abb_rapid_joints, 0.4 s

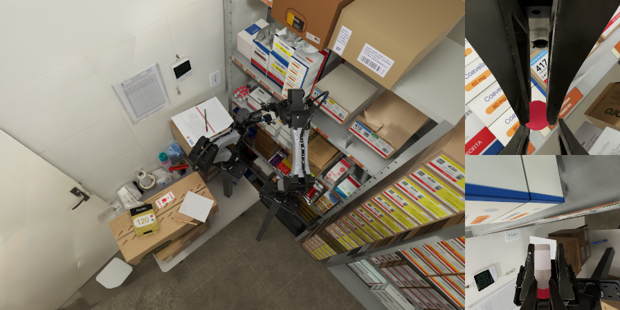R joints 35 73 99 -74 -6 70, 232 20 390, 50 48 -73, -35 -65 -67, 13. L joints -9 48 18 53 34 31, 263 27 361, 66 -67 33, -34 -66 -67, 31. Camera -493 -194 1407, 37 24 -90, 55 -84 0
T_ROB_R: MoveAbsJ [34.6,72.5,99.2,-73.7,-6.4,70.3], vmax, fine, tool0;
T_ROB_R: g_MoveTo 13.2;
T_ROB_L: MoveAbsJ [-9.4,48.2,18.2,53.2,33.8,31.2], vmax, fine, tool0;
T_ROB_L: g_MoveTo 31.2;

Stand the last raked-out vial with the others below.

T_ROB_R: g_MoveTo 7.9;
T_ROB_L: MoveAbsJ [-9.7,48.3,19.6,52.9,34.4,31.3], vmax, fine, tool0;
T_ROB_L: g_MoveTo 18.5;
